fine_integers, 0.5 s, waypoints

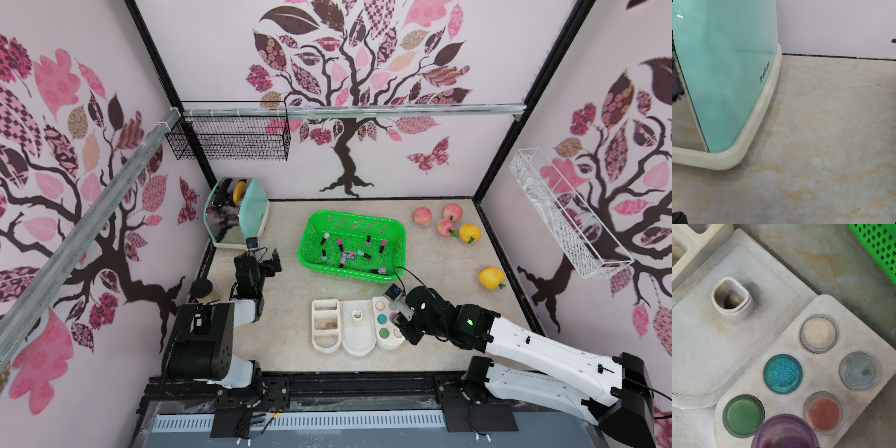R 156 -107 124, 39 40 -83, 72 -70 0, 26. L 392 322 118, 94 9 -32, 10 -100 0, 94. Camera -132 65 887, 64 0 -76, -1 -100 -1
15616,-10679,12440,-25823,-10932,-7911,2646,39156,32249,11846,-25071,-1232,-17979,9420

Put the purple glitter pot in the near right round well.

13751,-12459,7130,-25332,-11892,-7623,1982,39161,32271,11861,-25059,-1235,-17980,9420
